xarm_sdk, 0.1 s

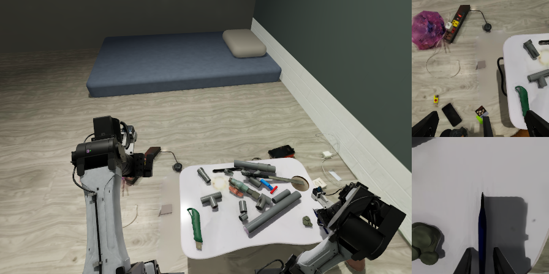R 194 -437 14, 7 2 -100, 17 -99 0, 26. L 274 272 313, 48 -1 -88, -1 -100 1, 95. Camera -103 72 847, 69 -4 -72, -4 -100 2
right.set_servo_cartesian([194.1, -436.7, 14.1, -179.7, -4.3, 9.9])
right.set_gripper_position(232)
left.set_servo_cartesian([273.8, 272.3, 313.2, 179.4, -28.8, -0.2])
left.set_gripper_position(850)

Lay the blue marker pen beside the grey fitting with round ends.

right.set_servo_cartesian([194.6, -436.3, 26.6, -179.7, -4.2, 9.8])
right.set_gripper_position(234)
left.set_servo_cartesian([273.8, 272.2, 313.2, 179.4, -28.8, -0.2])
